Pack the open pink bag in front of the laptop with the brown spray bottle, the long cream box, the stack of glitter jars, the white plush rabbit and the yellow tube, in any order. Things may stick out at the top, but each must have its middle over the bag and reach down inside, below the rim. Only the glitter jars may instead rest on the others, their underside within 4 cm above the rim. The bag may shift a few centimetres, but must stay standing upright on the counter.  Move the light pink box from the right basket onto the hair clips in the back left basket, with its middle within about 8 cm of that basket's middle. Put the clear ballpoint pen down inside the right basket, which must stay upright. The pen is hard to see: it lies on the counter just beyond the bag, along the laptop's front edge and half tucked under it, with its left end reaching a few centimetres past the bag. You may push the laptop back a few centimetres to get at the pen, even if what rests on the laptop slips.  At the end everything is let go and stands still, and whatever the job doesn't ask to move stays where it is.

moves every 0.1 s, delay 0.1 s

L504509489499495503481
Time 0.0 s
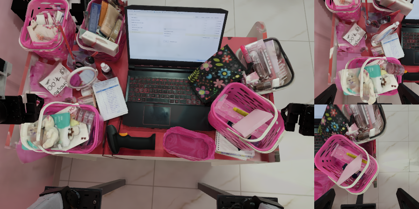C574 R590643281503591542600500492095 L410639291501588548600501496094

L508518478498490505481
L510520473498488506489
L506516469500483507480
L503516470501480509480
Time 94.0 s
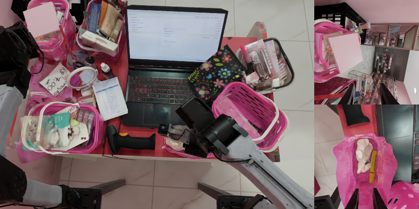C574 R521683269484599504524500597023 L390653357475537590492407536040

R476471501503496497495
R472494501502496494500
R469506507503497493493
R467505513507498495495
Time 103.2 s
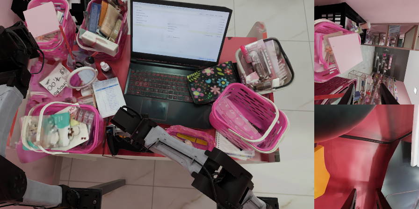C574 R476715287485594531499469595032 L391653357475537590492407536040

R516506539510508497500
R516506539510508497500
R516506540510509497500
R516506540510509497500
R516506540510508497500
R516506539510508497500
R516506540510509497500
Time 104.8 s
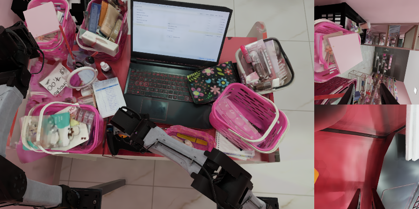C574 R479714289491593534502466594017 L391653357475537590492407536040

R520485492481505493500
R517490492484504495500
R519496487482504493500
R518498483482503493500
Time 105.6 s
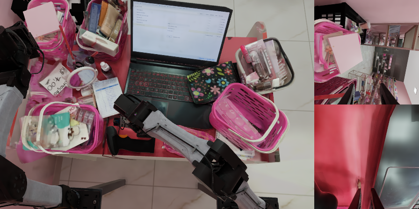C574 R488712287504599511506489599017 L391653357475537590492407536040

R508499490489501497500
R508499490489501498500
R506497492492501499500
R503494493494500500500
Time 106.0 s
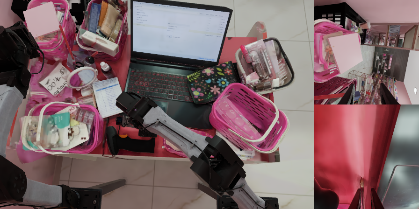C574 R490714286507600503508496600017 L391653357475537590492407536040

R501493494496499500500
R499492494497499500500
R499492495497499500500
R499493495497499500500
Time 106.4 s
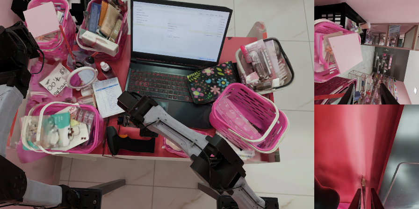C574 R491714286507600501509498600017 L391653357475537590492407536040

R499494496
R500497496
R501499497
hold
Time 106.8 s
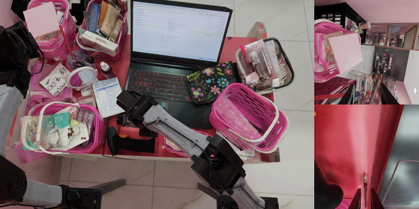C574 R491712285507600499508500600017 L391653357475537590492407536040

hold
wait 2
R497503501
R495505501
R495507501
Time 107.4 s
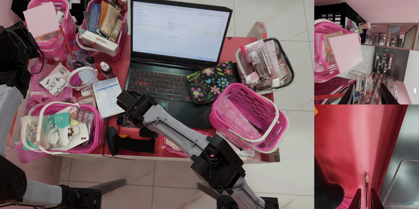C574 R491712285508600498508501600017 L391653357475537590492407536040

R496508501
R496506502
R496507502
R496509502
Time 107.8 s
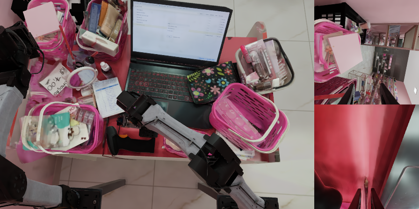C574 R491715285508600498508502600017 L391653357475537590492407536040

R496509502
R498508500
R499506500
R500505499
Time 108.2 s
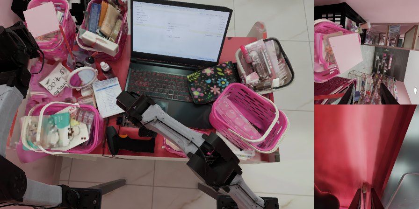C574 R490716285507600498508501600017 L391653357475537590492407536040

R500504498
R500504498
R500503498
R500502499
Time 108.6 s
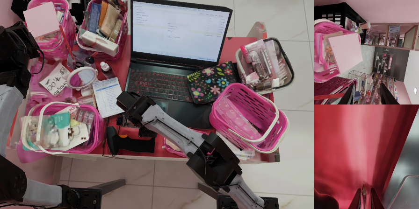C574 R490717285507600498508501600017 L391653357475537590492407536040

R500502499
R501502498
R501502498500500500484
R501502498500500500484
R501502499500501500495
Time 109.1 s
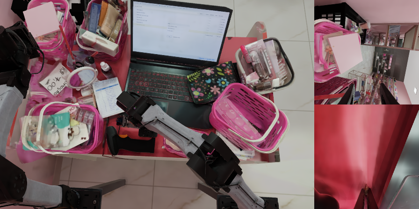C574 R490717285507600499508501600006 L391653357475537590492407536040

R501502499500501500495
R501502498500501500495
R501502499
R501502499
R501502499
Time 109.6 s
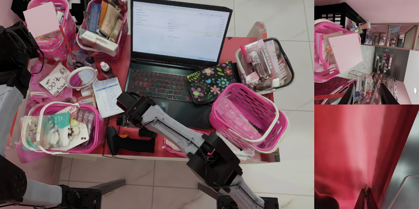C574 R490717285507600499508501600006 L391653357475537590492407536040

R501502498
R501502499
R501502498
R501502499
R501502499
R501487500
R502472502
R500468504
R500456507
R503451508500502501495
R506450506
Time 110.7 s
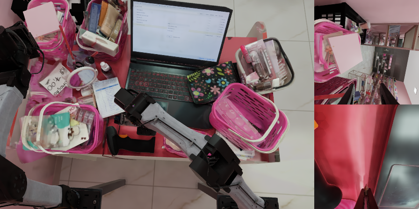C574 R488710286506600499508500600006 L391653357475537590492407536040

R508449506500502502495
R512450507501503503495
R514449508501504504495
R510456506502503504495
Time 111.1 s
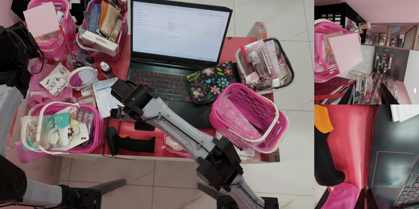C574 R488699289504600500509499600006 L391653357475537590492407536040

R510450508504504507495
R514447507506504509495
R516438510507505512495
R513443510508505511495
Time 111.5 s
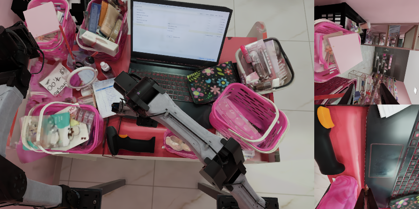C574 R490692290502600501512499599006 L391653357475537590492407536040

R521449509506507510495
R527456509503508509495
R534457510502510510495
R529463508502509508495
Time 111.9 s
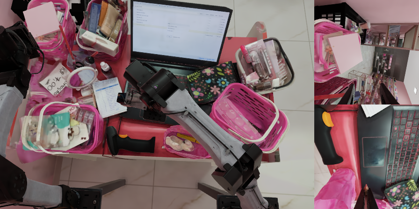C574 R496678294493600506520496598006 L391653357475537590492407536040

R530463505502509508495
R531465504502509509495
R537464504501511510495
R530467504502509509495
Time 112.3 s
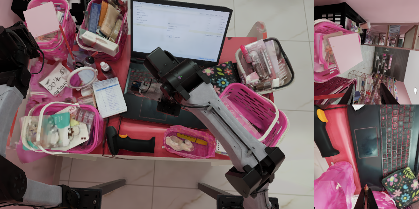C574 R506672297488599506529498596006 L391653357475537590492407536040

R531466507503510509495 L512497493496499501505
R531469504503510509495 L525493486493498502505
R536469503502511510495 L536490479489497503500
R530471502503509509495 L530482480492497503500
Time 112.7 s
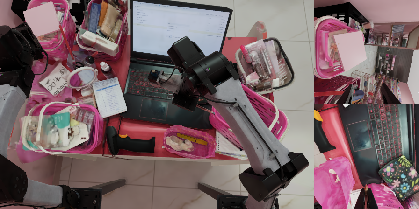C574 R516667300482598507540500592006 L395656356475542587493409542044

R532473503506509510495 L525474477493494504506
R534479501507508511495 L523475474492493504506
R538482502508509512495 L526480470489492504500
R529480507510507511495 L522484473491493503500
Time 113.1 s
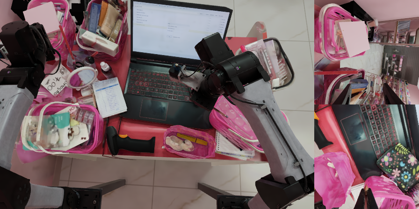C574 R528664299477597509550504586006 L407651352473548583496413549049

R528482509512506511495 L523488473490493504506
R529486508513505511495 L523490472489492505506
R535490506512506511495 L528490471488491507500
R529485508512505509495 L522492476490493506500
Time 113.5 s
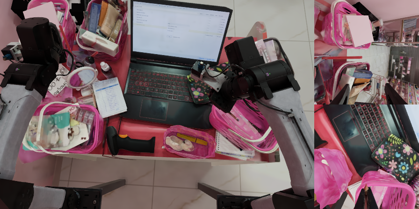C574 R539665299471595514558505581006 L418647346469554578498417556055

R526486509513504508495 L521504480489493508500
R527489508513503508495 L522517483487492511500
R533494505512504508495 L528522484486492514500
R528490507512504507495 L524518486488494512500
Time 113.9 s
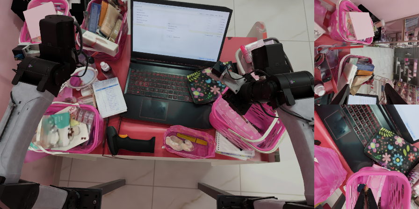C574 R550667300467592521565506576006 L429645342464557574502421562055

R519495507511502504495 L520517488490495513506
R512502505509500501495 L517516491492494515506
R511510502507499500495 L522519495492495518500
R510504503507499499495 L519517495493496516500
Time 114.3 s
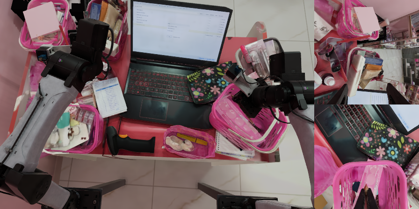C574 R557672299466591524568506573006 L439650340457558569510427568060

R510504504506500498495 L520519495493497517500
R507504505506499496495 L518518495494496518500
R508511503504499494495 L523518498494496520500
R508507503503499494495 L517516497495497517500
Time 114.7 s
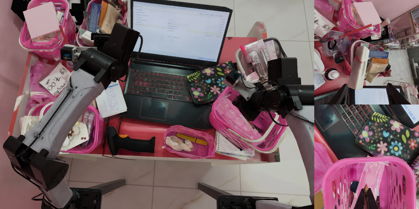C574 R559678298467592522568507573006 L450656341450556566520433571060

R509508504502500493495 L519519495494498518500
R509510505501500492495 L517518495493498519500
R509518503498499491495 L523517498494498521500
R507515502498499492495 L516516496494498519500
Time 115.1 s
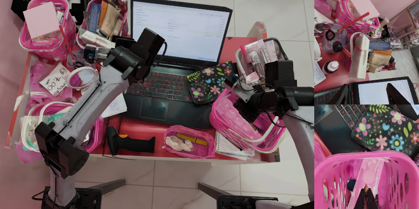C574 R561683297472594520568505573006 L461662343445552565528437573060

R507516501497499491495 L508523496493498519505
R508514501497499490495 L498523498493498518505
R508515501497500490495 L495521503495498516500
R507512502497500491495 L493517502495498514500
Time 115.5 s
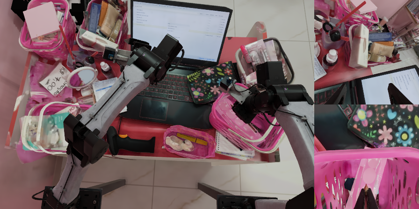C574 R562689296479597514568504573006 L468669344440548564535444575065

R507509501498500492495 L489514502496498512500
R507507502498501493495 L486510502497498510500
R507506502498501494495 L484509503497499509500
R506505502498501494495 L482510503497499508500
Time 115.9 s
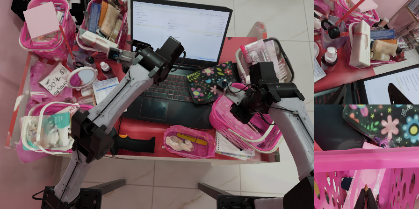C574 R563694296485598509567504574006 L468674346438546563538447576065

R505504502499501495495 L482507503498499507500
R505502502499501495495 L484499503500499506500
R505501502499501495495 L486492503501499505500
R505502502499502495495 L486489503501499504500
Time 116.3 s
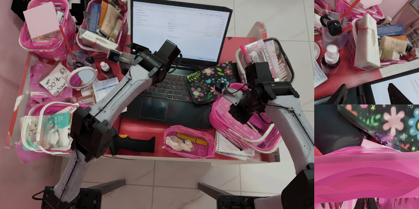C574 R564697295489599505567503574006 L466682347436546562540451577065

R504500502500502496495 L486487501501498504500
R503497502501501497495 L486486499501498504500
R503496503 L487485497500498505500
R503496502 L488486496500499505500
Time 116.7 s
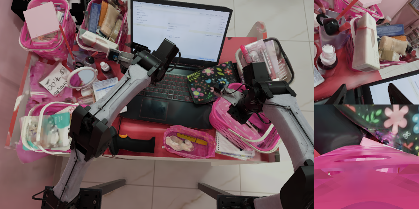C574 R564698295491600504567503574006 L465682349436546562539449577065

R503496502 L488486496500499505500
R503496502 L488486496500499505500
R503496502 L490484497501499504500
R503496502 L492486498501499503500
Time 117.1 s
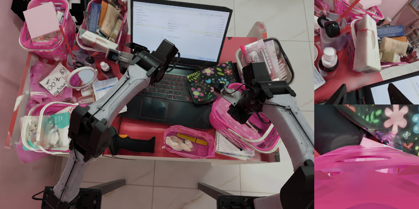C574 R564698295491600504567503574006 L464681348435544562540450577065

R502496502 L495493497
R502496502 L498500498
R501496502 L500505498
R500497502 L500505499
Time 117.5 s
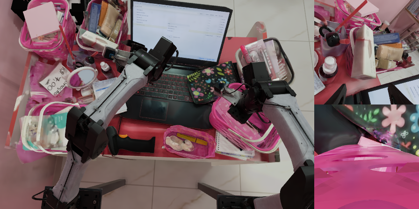C574 R565698296493600505567501574006 L462677348434542562540450577065

R499497502 L501505499
R499498501 L501504500
R499498501 L501503500
L501502501
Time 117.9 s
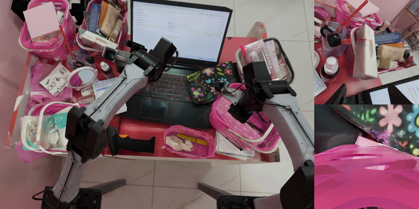C574 R565698296494600505568500574006 L462678348434542562541451577065

R499498500 L501502501
L502502501
L502502501
L501502501
L502502501
L501502501
L501501501
L501501501
L501502501
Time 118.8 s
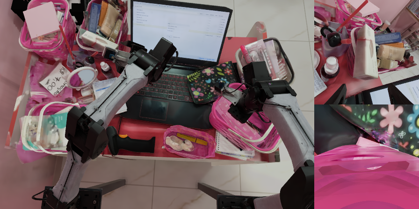C574 R565697296493600505568501574006 L462678348434542562541451577065

L501501501
hold
L501501501
hold
L501502500
L501502500
L501503500
R500501500500501500514 L501502500
R500501500500501500514 L501503500
R500501500500500500512 L501503500
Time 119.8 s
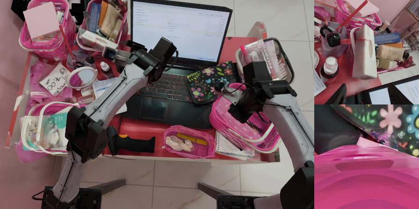C574 R565697296493600506568501574013 L462677348434542562540450577065

L501503500
L500503500
L500503500
R500483499502500503500 L500502499
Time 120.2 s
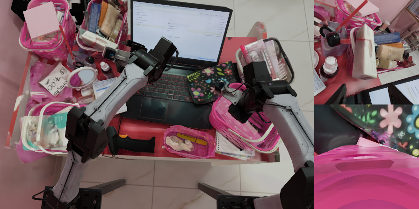C574 R565697296493600506568501574019 L462678348434542562540450577065

R500465499504500505500
R499448500507501508500
R501440499509501510500
R503440494510503512500
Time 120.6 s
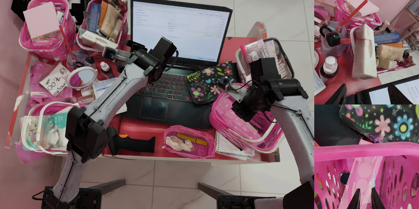C574 R564689296490599510568500573019 L462678348434542562540450577065

R505442489510505514500
R513447489510509514500
R521450491510513514500
R529463495507516511500
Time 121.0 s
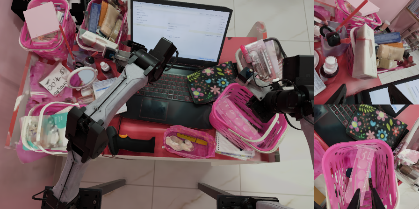C574 R569666295479594528575497566019 L462678348434542562540451577065

R531475498505516509500
R529485500502515507500
R518493501501510505500
R515493502501509504500
